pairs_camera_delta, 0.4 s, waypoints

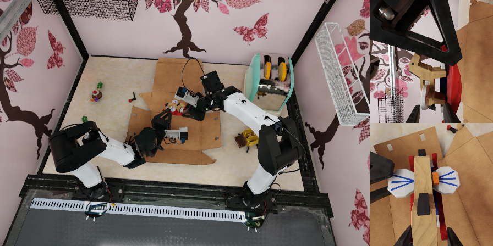R 2 -47 909, -68 22 70, 25 -82 51, 36. L -66 -42 888, 37 -79 49, -5 50 86, 26. Camera 915, 2 -50 -87

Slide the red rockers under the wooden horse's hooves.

R: position x=+5 y=-7 z=+4 rotation rx=+1.4 ry=+1.2 rz=+0.9 grip=-3 | L: position x=+5 y=+8 z=-10 rotation rx=+0.7 ry=+2.8 rz=+1.0 grip=-1
